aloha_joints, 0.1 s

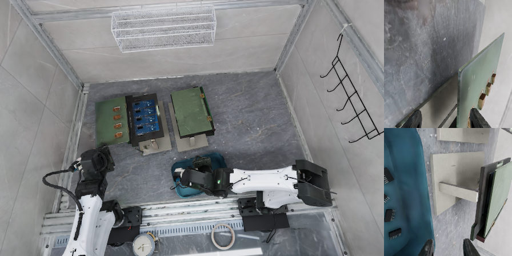R joints 77 76 44 -29 44 -35, 181 -48 136, 75 18 -64, 63 9 77, 27. L joints 5 37 19 -17 -3 -91, 259 336 133, 81 12 -58, 57 8 82, 48. Camera -112 -12 973, 47 -2 -88, -8 -100 -1
[0.089, 0.653, 0.337, -0.305, -0.049, -1.595, 0.53, 1.340, 1.330, 0.767, -0.499, 0.763, -0.619, 0.30]

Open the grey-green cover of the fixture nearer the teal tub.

[0.089, 0.653, 0.337, -0.305, -0.049, -1.595, 0.53, 1.323, 1.545, 0.717, 0.111, 1.197, -0.880, 0.31]
